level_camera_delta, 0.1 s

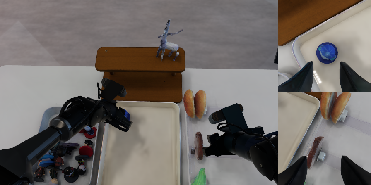R 181 681 282, -20 83 51, 94 1 35, 42. L -104 769 405, 23 87 44, 85 5 -53, 32. Camera 866, -4 85 53, 100 4 0

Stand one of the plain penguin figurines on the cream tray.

R500500500500500500499 L478493472497519514490
